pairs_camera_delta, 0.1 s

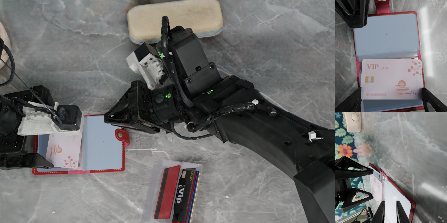R -91 12 768, -84 22 49, 54 26 80, 18. L -199 48 753, 45 37 81, -6 92 -38, 85. Camera 752, 0 -35 -94

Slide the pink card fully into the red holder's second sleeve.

R: position x=+3 y=+5 z=+8 rotation rx=-1.0 ry=+1.6 rz=-0.1 grip=+1 | L: position x=-3 y=-1 z=+2 rotation rx=+1.5 ry=-0.4 rz=-0.7 grip=-5
